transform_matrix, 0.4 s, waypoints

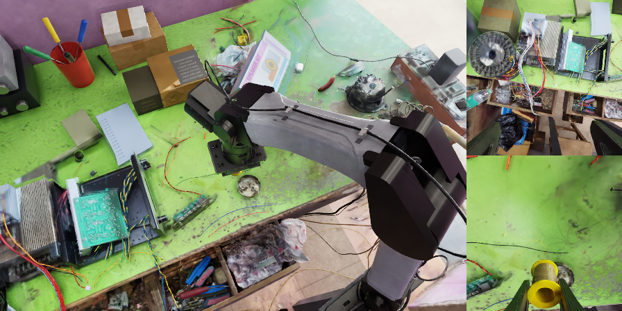R 364 -150 67, 13 -6 -99, -29 -96 2, 31. L 277 271 314, 51 0 -86, -2 -100 -1, 92. Camera 120 22 701, 37 -25 -89, -56 -83 0
right matrix: 0.948 -0.290 0.133 0.364 -0.284 -0.957 -0.063 -0.150 0.146 0.021 -0.989 0.067; gripper: 0.031
left matrix: 0.858 -0.022 0.513 0.277 -0.025 -1.000 -0.002 0.271 0.513 -0.011 -0.859 0.314; gripper: 0.092

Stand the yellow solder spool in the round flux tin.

right matrix: 0.944 -0.289 0.157 0.321 -0.285 -0.957 -0.051 -0.157 0.165 0.003 -0.986 0.073; gripper: 0.025
left matrix: 0.858 -0.022 0.514 0.277 -0.025 -1.000 -0.002 0.271 0.514 -0.011 -0.858 0.315
